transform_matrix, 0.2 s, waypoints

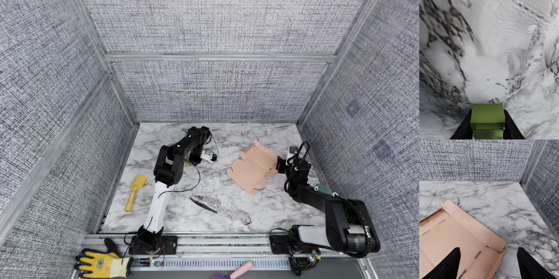R 372 -337 118, 92 -14 -37, -12 -99 7, 67. L 421 145 13, 0 16 -99, -99 11 1, 32. Camera -126 64 882, 63 -1 -77, -1 -100 0
right matrix: 0.373 -0.125 0.919 0.372 0.019 -0.990 -0.142 -0.337 0.927 0.070 -0.367 0.118; gripper: 0.067
left matrix: -0.113 -0.994 0.003 0.421 -0.981 0.112 0.159 0.145 -0.158 0.015 -0.987 0.013; gripper: 0.032

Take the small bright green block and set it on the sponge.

right matrix: 0.490 0.170 0.855 0.349 0.237 -0.970 0.057 -0.302 0.839 0.174 -0.515 0.146; gripper: 0.066
left matrix: -0.113 -0.994 0.003 0.419 -0.981 0.112 0.159 0.145 -0.158 0.015 -0.987 0.028; gripper: 0.000
